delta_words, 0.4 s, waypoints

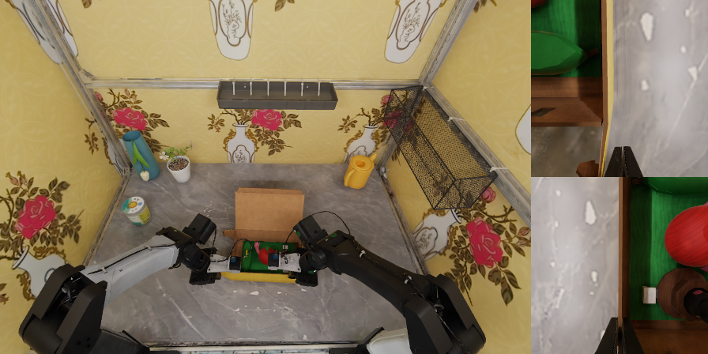R 92 776 285, -39 92 1, 4 0 100, 2. L -138 791 286, 36 93 -3, -6 -1 -100, 0. Camera 845, 1 75 66, 100 -1 0

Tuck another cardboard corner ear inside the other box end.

R tipaway 0 close 2 L right 7 up 6 away 18 tipaway 1 cw 1
